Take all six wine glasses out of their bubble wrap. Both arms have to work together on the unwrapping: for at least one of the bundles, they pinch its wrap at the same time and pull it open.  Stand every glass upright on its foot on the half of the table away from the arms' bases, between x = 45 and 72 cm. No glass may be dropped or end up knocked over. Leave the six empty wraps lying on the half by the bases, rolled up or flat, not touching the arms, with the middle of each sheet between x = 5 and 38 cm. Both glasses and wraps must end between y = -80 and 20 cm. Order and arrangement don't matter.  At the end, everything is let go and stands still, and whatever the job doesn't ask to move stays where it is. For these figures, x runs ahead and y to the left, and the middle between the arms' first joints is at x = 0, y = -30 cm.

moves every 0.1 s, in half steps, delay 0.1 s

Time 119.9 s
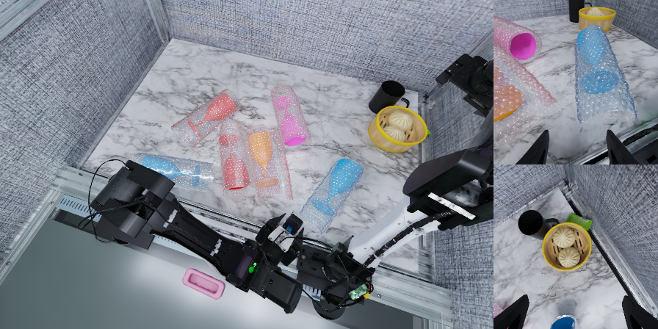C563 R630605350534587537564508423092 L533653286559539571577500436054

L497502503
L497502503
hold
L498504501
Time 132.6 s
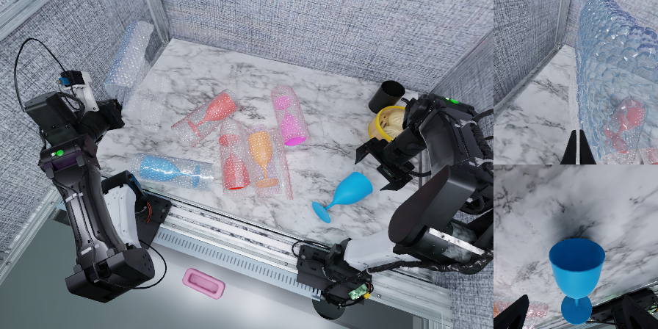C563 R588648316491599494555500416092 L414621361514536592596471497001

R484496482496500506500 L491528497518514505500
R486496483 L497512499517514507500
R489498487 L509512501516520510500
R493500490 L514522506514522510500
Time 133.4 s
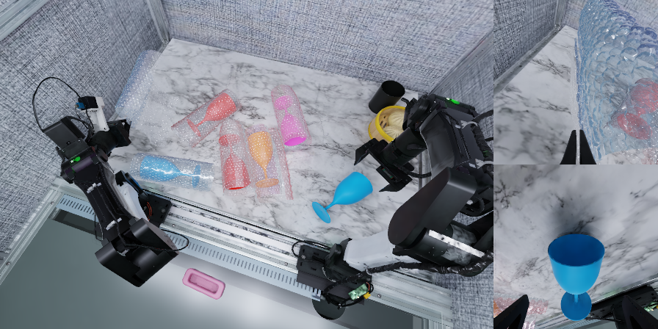C563 R587648315490599493555500416092 L410642359518540590595469495001

R493500492 L481532512500516525500
R494502494 L475544512497516530500
R496500495 L470538512497516537500
L464536514498512539500
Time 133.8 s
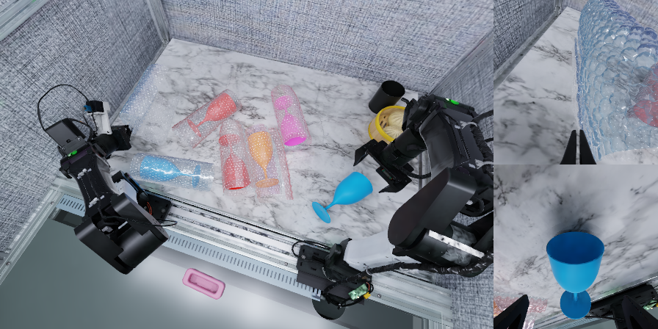C563 R586648315489599492555499416092 L407651360519549585597475493001

L474520510499510530500
L476514510502508527500
L476510510502508525500
L478512509501506523500
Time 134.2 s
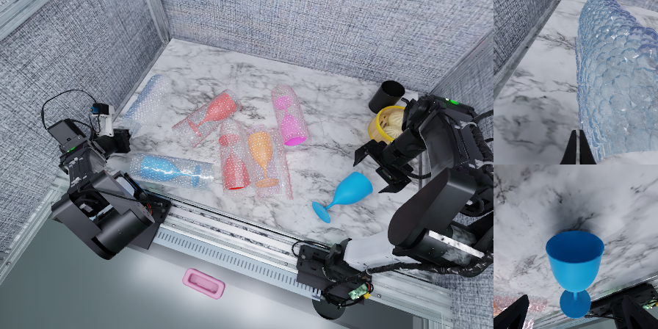C563 R586648314489599492555499416092 L404657361516556581599486490001

L481516506497504518500
L482518502497502516500
L483522499494500513500
L484526495491498511500
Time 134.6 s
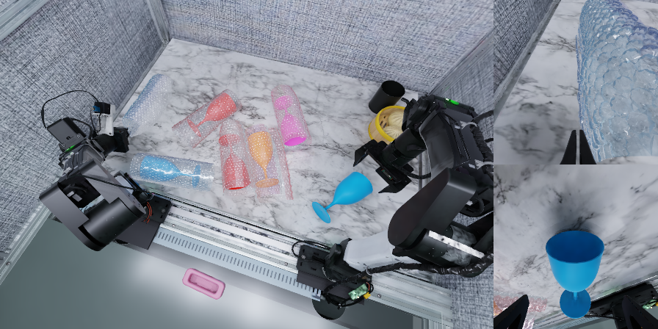C563 R586648314489599492555499416092 L402658363516555582599493485001

L483530493489496512500
L482534491487496511500
L484532488486494509500
L487530485485492507500
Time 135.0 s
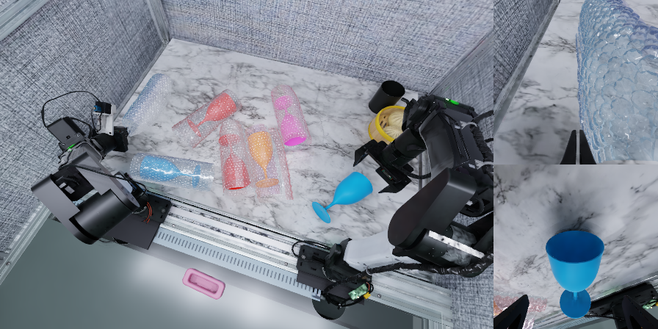C563 R586648314489599492555499416092 L400659364516555582599497483001

L489526485485492507500
L491526484485492507500
L489526485487492506500
L488524483487490504500
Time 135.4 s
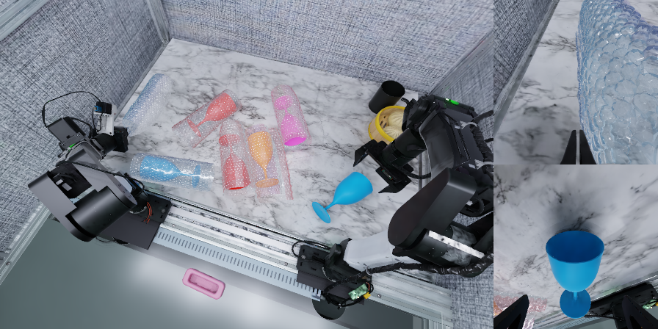C563 R586648314489599492555499416092 L400659364516556581598498483001

L489524485487490504500
L491524484487492504500
L491524484487492504500
L489524485487490504500
L491524484487492504500
L491524484487492504500
L491524484487490504500
L491524484486492502500
L491524484486490502500
L491524484486490502500
L491524484486492502500
L491524484486490502500
L491524484486490502500
L491522484486492502500
L491522484486490502500
L491522484488490502500
L491522484488492502500
L491522484488490502500
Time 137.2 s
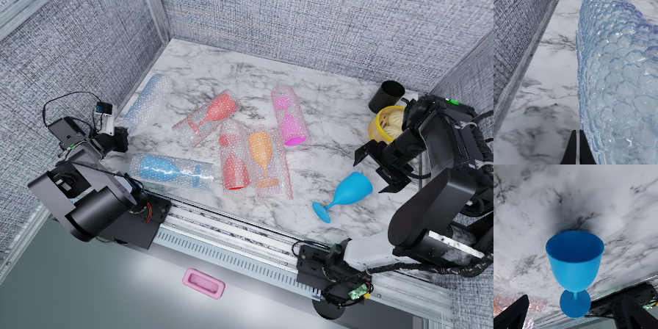C563 R586648314489599492555499416092 L400660364515556581598499483002

L493522485488492502500
L493522483488492502500
R495524497 L493522483488492502540
R491546497 L493522485488492502540
R489566497 L497514490492494501536
R489570506 L498496501501498502511
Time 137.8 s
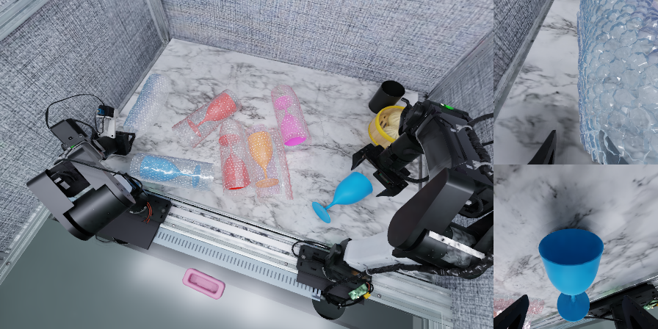C563 R585652312488599489555498416092 L399664361511563577599498487042

R494568514507500496500 L499482490504502501506
R497568518509500495500 L499474477506502500500
R500560519509500495500 L497464459508504499500
R500554519507500496500 L503454451512508498500
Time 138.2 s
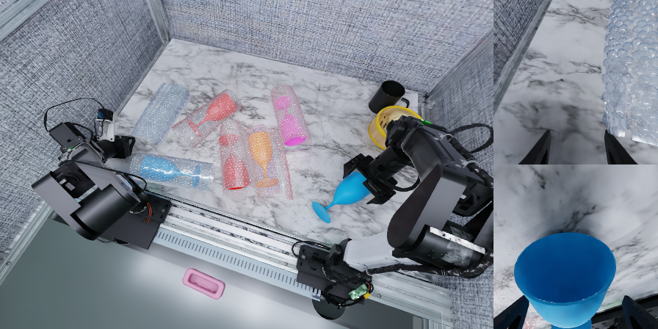C563 R583662310488599489555498416092 L397666357507566574600499492050

R502538518505500496500 L510426459512512498500
R501530516 L520404470514518498500
R502522512 L527400485514520498500
R501518508500500500486 L530428495513516494500
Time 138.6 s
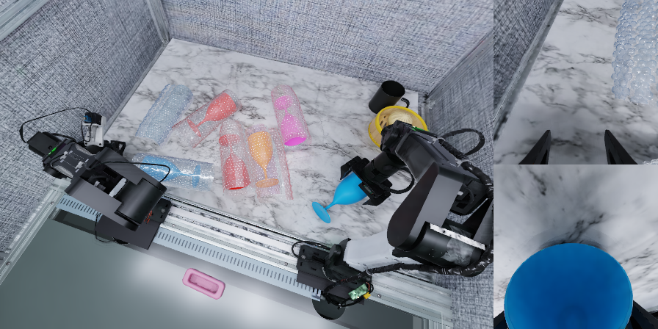C563 R583666311489599492554499416092 L393658350504567574600501494050

R498516507498500501486 L532458502512514492500
R497516505498498501492 L527472506513510494500
R499516503 L516470510516508497500
R499516503 L510468511516506499500
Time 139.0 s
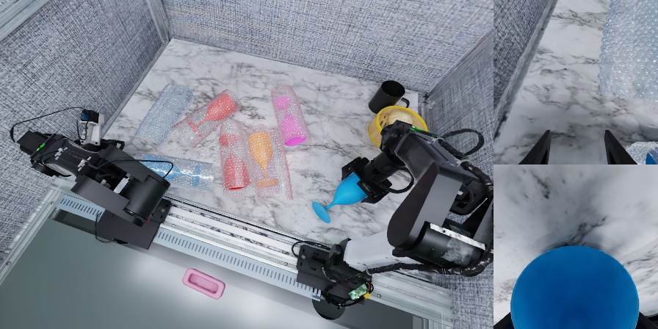C563 R583666312489599493554500416080 L396655348509568573599498490050

R499516503 L509468514516506499500
R499516504496500501486 L507466515516506499500
R499516503496500501486 L507466515517506501500
R499514503498498501486 L505466515517504501500
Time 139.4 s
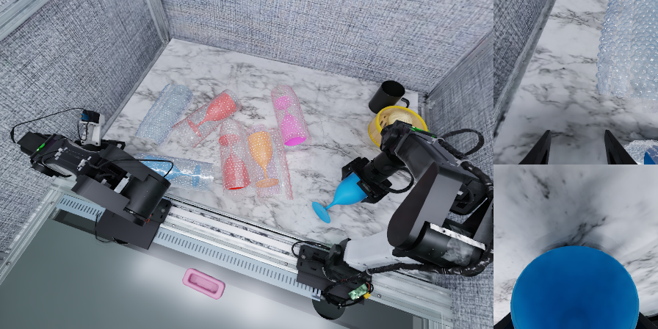C563 R583666312489599493554500416080 L397655347510568573599498489050

R499514503 L503464516517504501500
R499516503 L505466515517504501500
R499514503 L505466515517504501500
R499514503 L505464515517504501500
R499492503 L505466515516504499500
R499470503 L505466515516504499500
R499448503 L505466515517504501500
R499428504 L503466516517504501500
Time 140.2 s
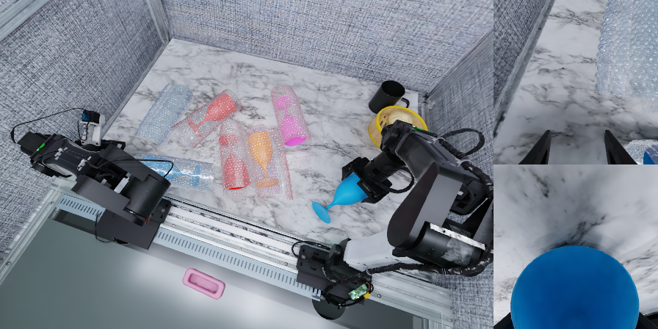C563 R583665312489599492554500416080 L397655347510568573599498489050

R503432530506494494490 L503466516517504501500
R507440554513490489490 L505466515516504499500
R509452573518486486490 L503464516517504501500
R510468558513490487490 L503464516517504501500
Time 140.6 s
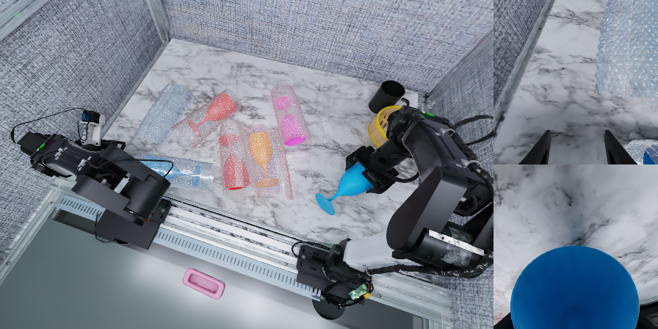C563 R583656318491600497557503418080 L397655347510568573599498489050

R511474561515490487490 L503464516517504501500
R514474571518490484490 L503464516517504501500
R517466591523486480490 L503464516517504501500
R520458603530486476490 L502468514515504501500
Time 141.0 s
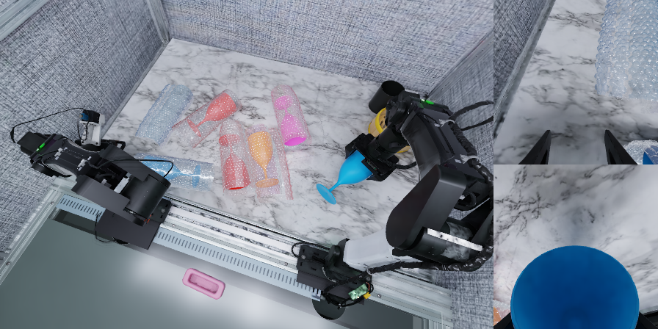C563 R584652326496600504562506421080 L397654348510567574599497488050

R522458606532484475490 L504476511513502500500
R521460598530486476490 L504486507508502499500
R522460600530484476490 L503492503
R522458606534484474490 L503496503
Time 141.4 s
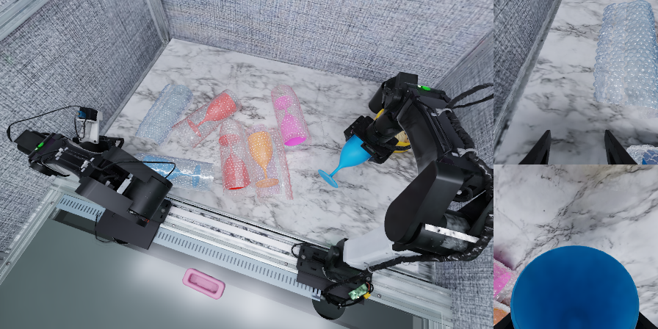C563 R585646339504599517568510427080 L397651349510563577599499487050

R522458600532484475490 L501496504
R521456605536484474490 L501496504
R520454609538484473490 L503496501
R520456603536486474490 L501496502
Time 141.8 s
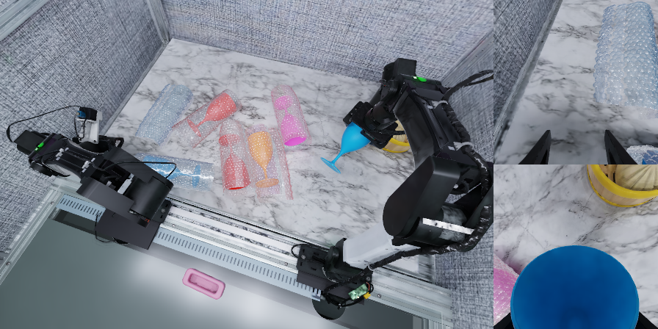C563 R586642350511595529574512434080 L397651349510563577599499487050

R518452610540486473490 L501496504
R521448617541486472490 L501496504
R520450609540486473490 L503496503
R520446615541486472490 L501496504
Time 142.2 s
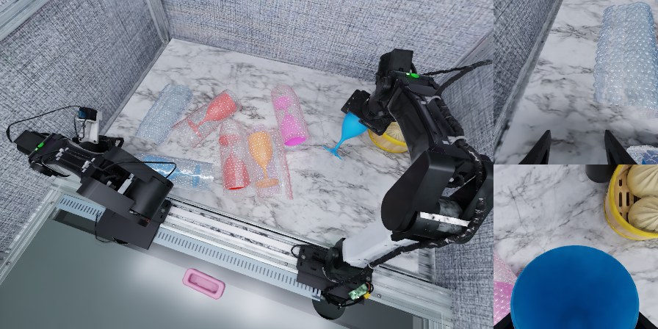C563 R587639362516589542580513441080 L397651349510563577599499487050

R519444618545484471490 L501496504
R517444610542486474490 L501496504
R514440615546486473490 L501496504
R514432622552484471490 L501496504
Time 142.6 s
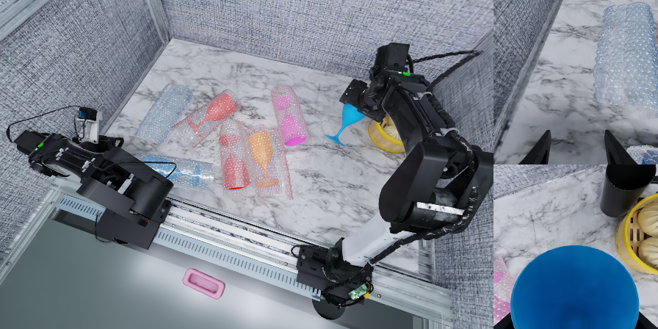C563 R588636373520581555585513449080 L397651349510563577599499487050

R513436607546488475490 L501496502
R513432611550486473490 L501496502
R514428615554486472490 L501496502
R511434599547488476490 L501496502
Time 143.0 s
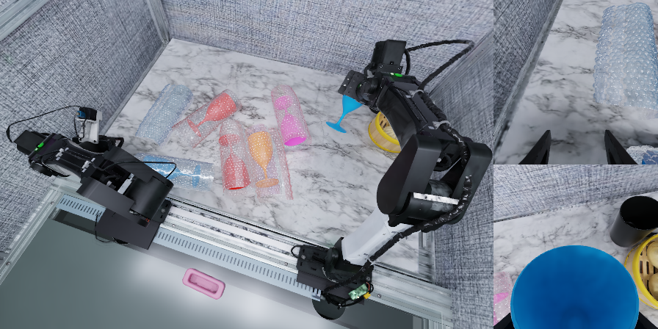C563 R588633385522570567590512458080 L397651349510562577599499487050

R508434604551486475490
R506432609555484474490
R504434623562480472490
R501438621562480472490
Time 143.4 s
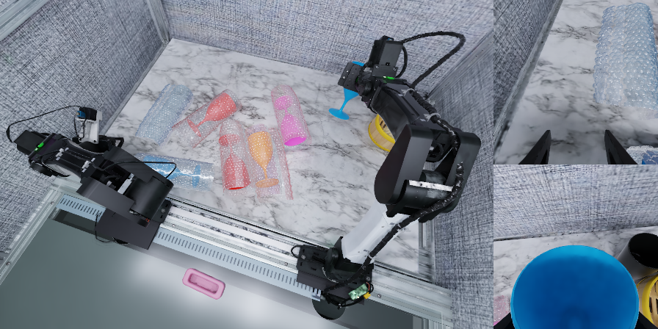C563 R590631396524557579593509465080 L397651349511562577599499487050

R498436599555482476490
R497432587553484477490
R496426579552486479490
R497430575552486479490
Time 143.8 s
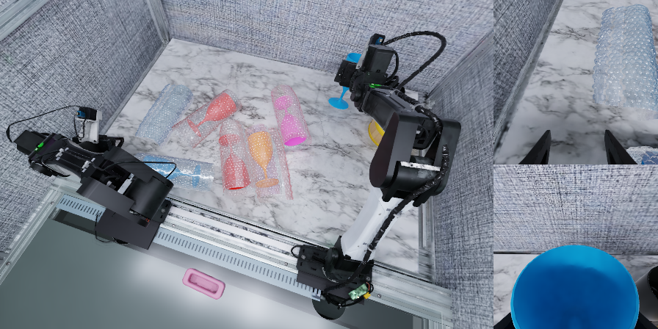C563 R590633407522543588596506474080 L397651349511562578599499487050

R496436566546488481490
R498434551541490485490
R499434542538494488490
R500436538534494489490
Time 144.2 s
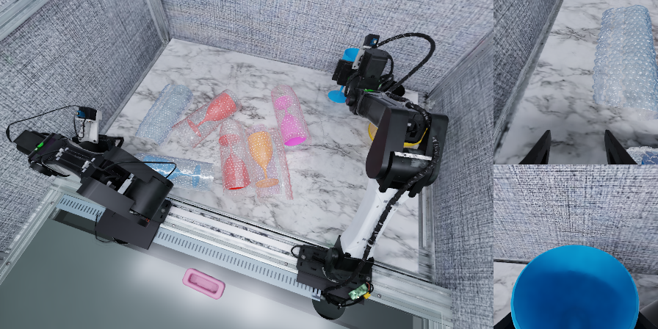C563 R590634413519533593598503479080 L397650349511562578599499487050

R501446535532496490490
R500456534530496490490
R500462534529496491490
R500460532529496493490
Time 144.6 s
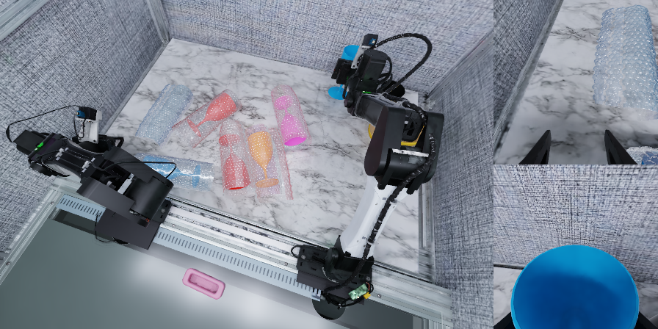C563 R590634416518527594598501481080 L397650349511562578599499487050

R500456527527496493490
R501448523525496494490
R502444520523498495490
R502446518523498495490
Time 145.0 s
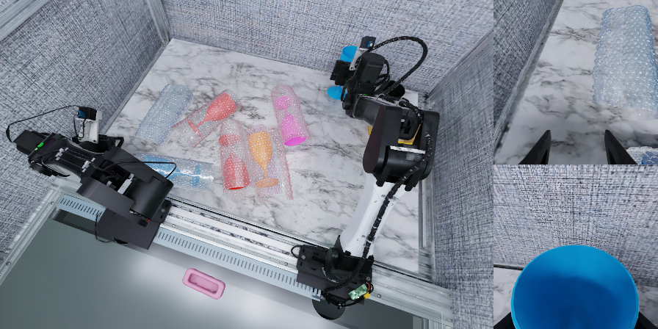C563 R589635417517526595598501482080 L397650349511562578599499487050

R504446518523500495490
R504446518523500495490
R504448518522500495490
R504450518522500495490
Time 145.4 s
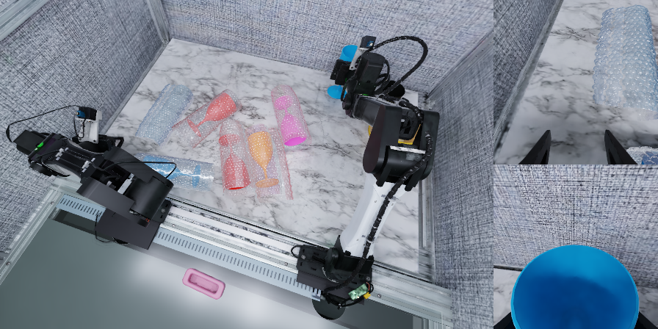C563 R589635417517525595598501482080 L397650349511562578599499487050

R504450518522500495490
R504450518522500495490
R504450518522500495490
R504450518522500495490
R503454516520500496490
R502464512515500495490
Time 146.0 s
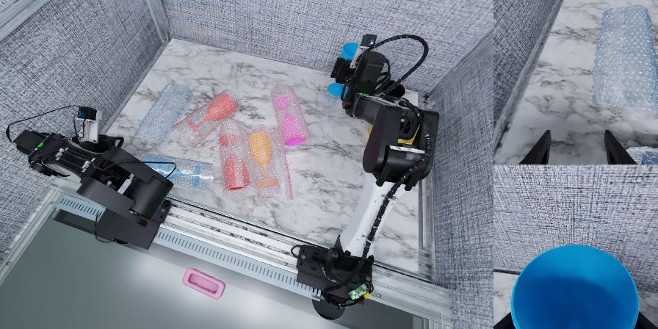C563 R589632418517521596598501482080 L397650349511562578599499487050

R502476506510500497490
R501486504508500498490
R501488504506500498490
R501488504506500498490
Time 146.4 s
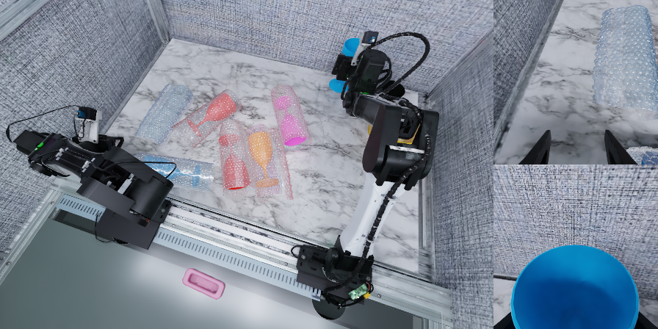C563 R589630419517518597598500482080 L397650349511562578599499487050

R501490504
R501490504
R501490504
R501492502
R501492502
